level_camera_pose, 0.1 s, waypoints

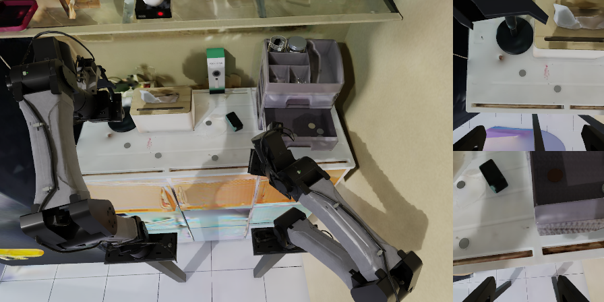R 113 673 386, -7 75 65, 99 15 -6, 61. L -317 529 433, -1 90 45, 100 -3 8, 92. Camera 779, 0 85 52, 100 0 0
R528668346493575565599515494061 L421632358499590545600497508092

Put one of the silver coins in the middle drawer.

R527669348507581558595512472061
